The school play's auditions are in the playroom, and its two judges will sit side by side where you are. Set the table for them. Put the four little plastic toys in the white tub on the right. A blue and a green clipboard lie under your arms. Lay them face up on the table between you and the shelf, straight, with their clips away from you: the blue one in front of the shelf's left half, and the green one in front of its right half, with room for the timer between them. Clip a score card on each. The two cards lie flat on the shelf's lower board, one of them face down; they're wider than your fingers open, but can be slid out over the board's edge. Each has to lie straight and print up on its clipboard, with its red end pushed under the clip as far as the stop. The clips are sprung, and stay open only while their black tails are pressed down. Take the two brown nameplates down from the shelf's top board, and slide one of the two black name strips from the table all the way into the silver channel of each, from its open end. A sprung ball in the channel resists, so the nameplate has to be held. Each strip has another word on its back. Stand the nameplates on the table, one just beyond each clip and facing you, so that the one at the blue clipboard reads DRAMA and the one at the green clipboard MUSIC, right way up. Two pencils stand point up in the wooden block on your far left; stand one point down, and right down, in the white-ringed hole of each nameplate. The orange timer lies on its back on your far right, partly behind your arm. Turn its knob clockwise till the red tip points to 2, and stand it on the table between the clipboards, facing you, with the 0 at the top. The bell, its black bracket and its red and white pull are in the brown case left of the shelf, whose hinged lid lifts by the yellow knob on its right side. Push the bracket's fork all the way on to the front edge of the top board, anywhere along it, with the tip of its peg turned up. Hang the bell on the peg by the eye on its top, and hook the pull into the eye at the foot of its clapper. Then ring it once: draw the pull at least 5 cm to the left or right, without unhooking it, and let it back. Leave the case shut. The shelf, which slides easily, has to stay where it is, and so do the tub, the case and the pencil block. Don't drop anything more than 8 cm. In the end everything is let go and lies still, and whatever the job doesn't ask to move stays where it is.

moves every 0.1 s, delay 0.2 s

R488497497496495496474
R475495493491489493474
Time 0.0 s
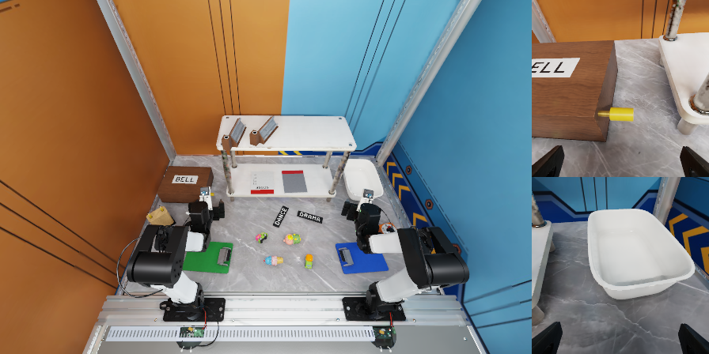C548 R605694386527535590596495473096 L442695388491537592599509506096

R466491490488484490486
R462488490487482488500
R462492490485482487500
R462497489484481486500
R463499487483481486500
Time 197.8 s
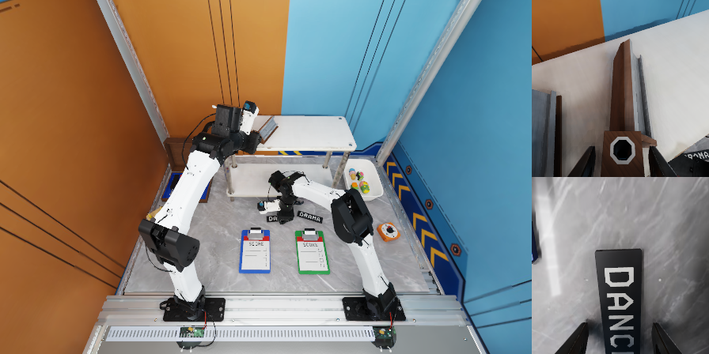C548 R522713376483598499496501600053 L493621405540551576588500453044

R503483503501494528500
R499487502502494523500
R498490502502495517500
R497492502503496511500
R496495502503497507500
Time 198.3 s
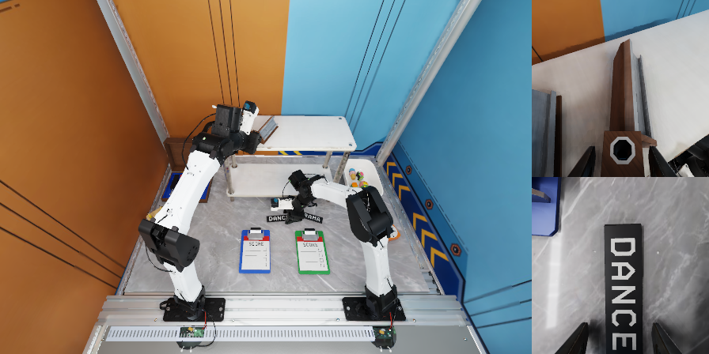C548 R526713377456590495493502600053 L493621405540551576588500453044

R497499501503498505500
R497502500502498503500
hold
hold
R501501497
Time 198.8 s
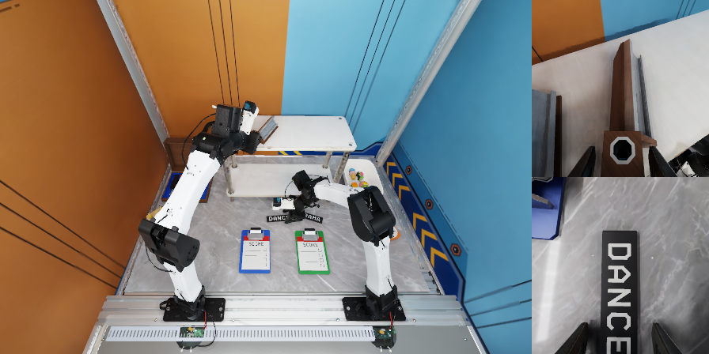C548 R525713378451587496491500600053 L493621405540551576588500453044

R501501498
R502501497
R501501497
R501501497
R501501497
R502501498500499500460 L500500500500500500460
R502501498500499500460 L501500500500500500460
R502501497500499499465 L500500500499500500475
R501501497500499499472 L500500501500500500474
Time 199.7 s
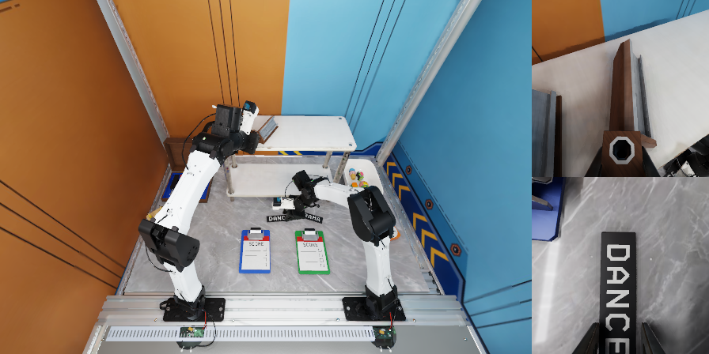C548 R525713378450586496491499600029 L493621405540551576588500453027

R502501497500499499472 L500500501500500500474
R502501498500499499472
R502495499 L498488496
R501488499 L495476492
R501477500 L489474480
R501465500 L485475471
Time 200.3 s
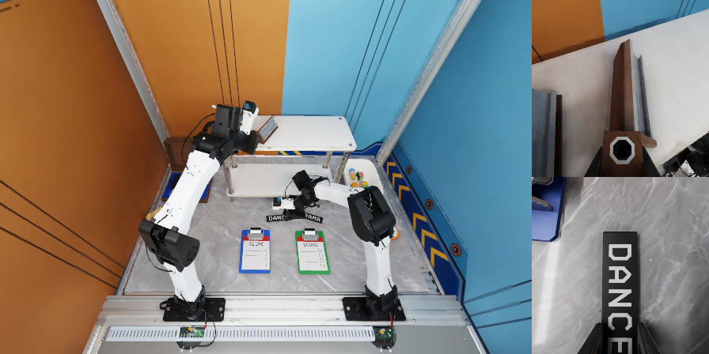C548 R525713378450586496491499600029 L492620404540552576588500453027

R500456500 L480485462
R497449502503499502490 L475484456
R496444503504499503490 L475480455504500499490
R504440497504500505490 L482478461512504501490
R512438491503501506490 L489482468517507505490
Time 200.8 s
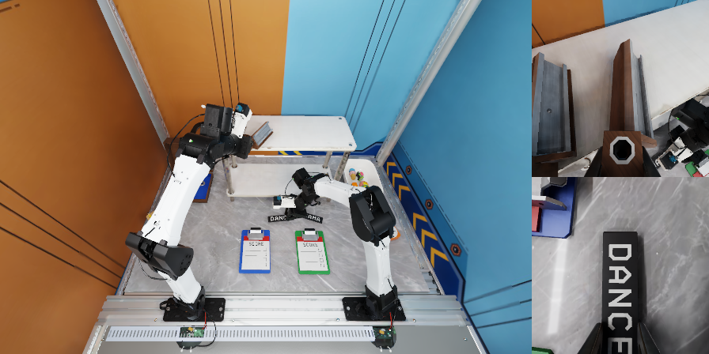C548 R527708376454589491492506600029 L485617390539556573589499454027

R520447481501502508490 L496486478520510507490
R528460475498504509490 L500482489523510507490
R526472472496504509490 L504477496524510506490
R520473470496503510490 L504476497524510506490
R514468468497503511490 L504475496525510506490
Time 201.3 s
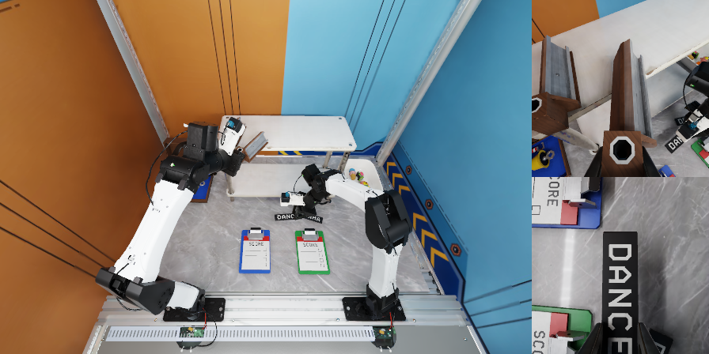C548 R537700369453588490498510599029 L482619379541551576584512447027

R512463466497504512490 L504475495525510506490
R510457465497505512490 L504475493525510505490
R507455464496505512490 L504474494525510505490
R505456463495506512490 L504476494525510505490
R506454463493506512490 L504477493526510506490
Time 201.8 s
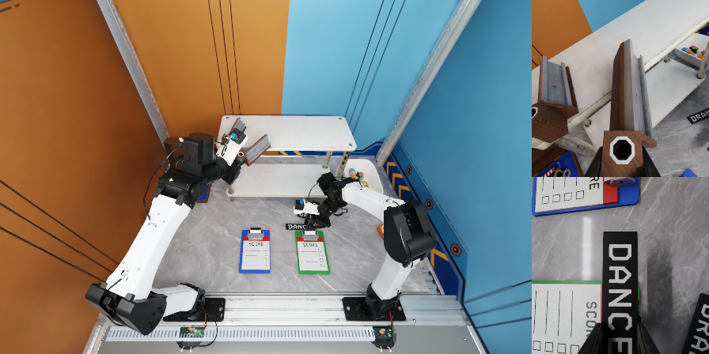C548 R545695355448584486503519598029 L483620376546541579575529441027

R508452464492506511490 L503478493526510506490
R507454469493506511490 L502477494525509506490
R504456473494505510490 L502477493527510506490
R502458476494504509490 L503479491529512507490
R490464485496503508490 L504483489530513509490
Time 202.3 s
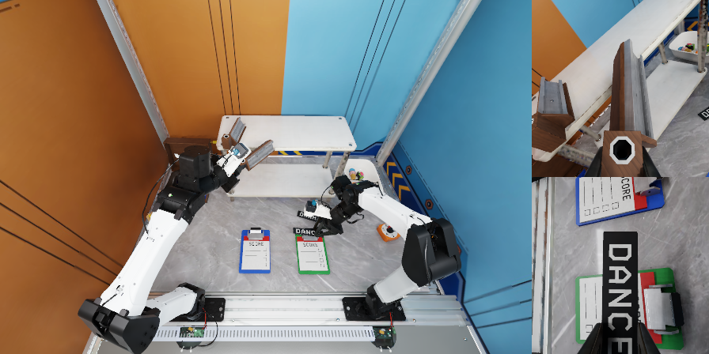C548 R550686345442580483509527596029 L483621373551533579566545439027

R479467493499502508490 L505483488531514509490
R479470499502502508490 L506483488532514509490
R482472501503501508490 L505485487533515510490
R489474503504501508490 L505487487533515510490
R490475504505501508490 L506488486533515510490
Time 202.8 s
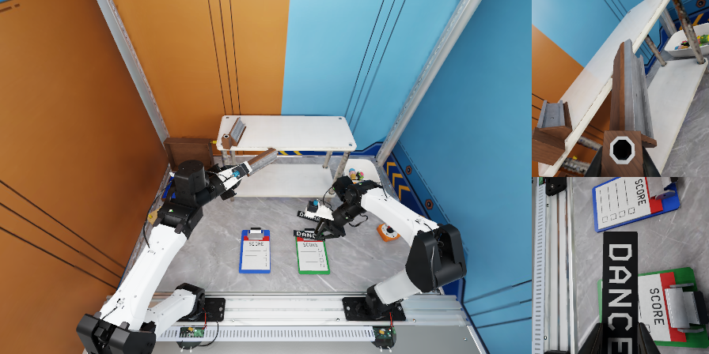C548 R549682340441578478512535593029 L484626370560521577550566443027

R490475504505500508490 L507490485533515510490
R491476503505500508490 L507493484533515510490
R492478502505500507490 L506496483533515510490
R495485500504500505490 L506498483533515511490
R497492499 L506501482533515511490
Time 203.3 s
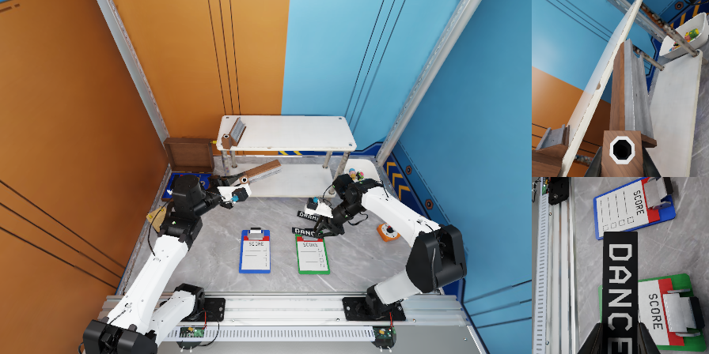C548 R547677342437575481511533594029 L485633366572509569529586458027

R499498499 L506503481533515511490
L506508480533515511490
L506511480533515511490
L506515480532514511490
L506520480531514511490
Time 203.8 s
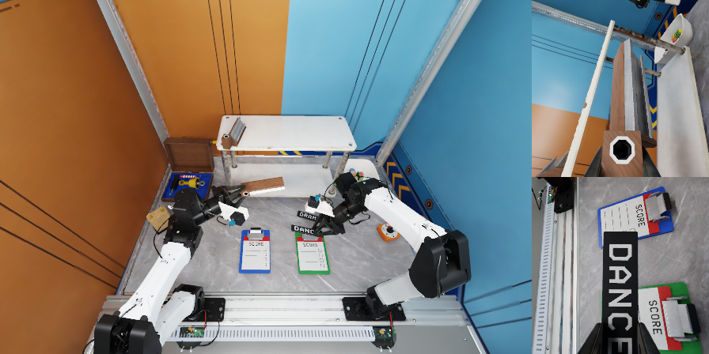C548 R546675341435574482510532594029 L487642361581503558513597477027

L506524480530513511490
L505523482528512510490
L504518484525510508490
L503512487522508507490
L502509489519506505490
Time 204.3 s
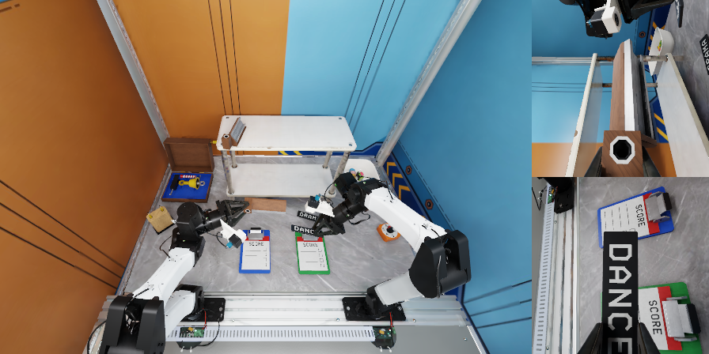C548 R546675341435574482510532594029 L489655354590500544499600503027

L501508491515505504490
L500509493512504503490
L500507495510503503490
L500506495509502503490
L500506496507502502490
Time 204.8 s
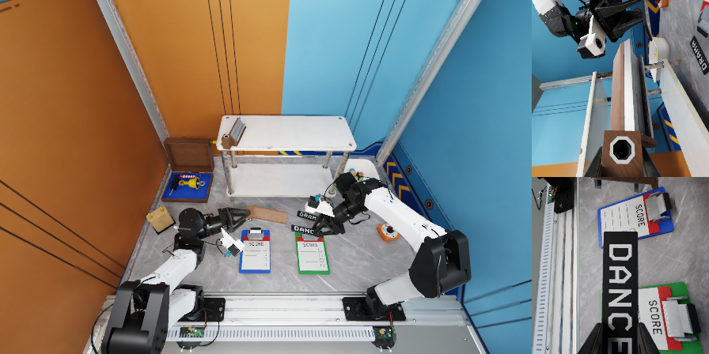C548 R546675341435574482510532594029 L490660351593499537494598519027

L499508496506501502490
L499510497505501502490
L499506498504501502490
L499503499503500501490
hold
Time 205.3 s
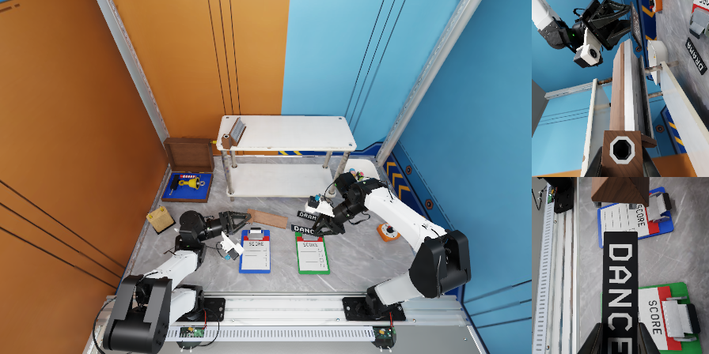C548 R546675341435574482510532594029 L490663349594499534492596526027

hold
hold
hold
hold
hold
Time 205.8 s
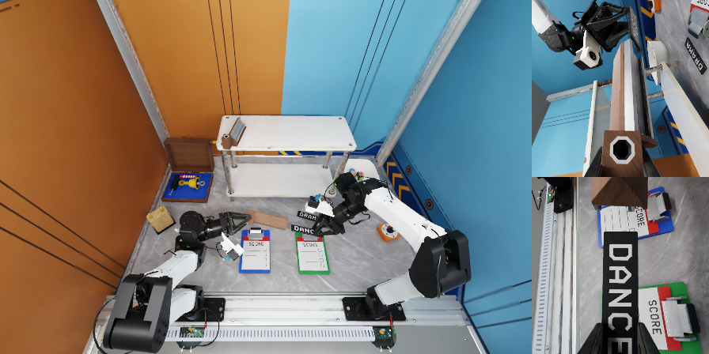C548 R546675341435574483510531594029 L490663349594499533491596528027

hold
hold
R498500499
R496499497498501500490
R495499495498502501490
